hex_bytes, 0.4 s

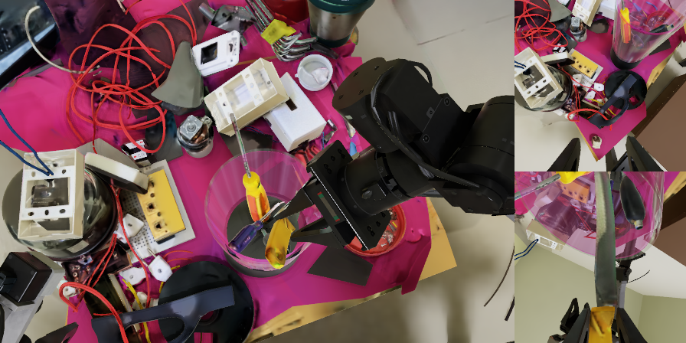R 41 536 117, -66 72 -19, 58 33 -75, 27. L -215 528 12, 31 83 47, 84 -1 -54, 44. Camera 863, 0 95 31, 100 0 0

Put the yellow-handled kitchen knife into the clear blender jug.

99278D94873B7B8951FFF80080080080080080082E
